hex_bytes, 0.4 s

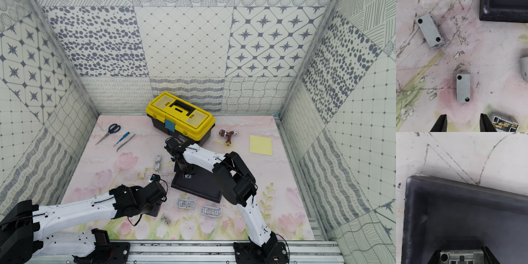R -52 857 451, 2 98 19, 99 0 -10, 36. L -185 815 277, 11 93 36, 96 -1 -27, 32. Camera 886, 0 77 63, 100 0 0

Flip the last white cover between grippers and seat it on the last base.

8028097D980A8177FAABB800800800800800800A09
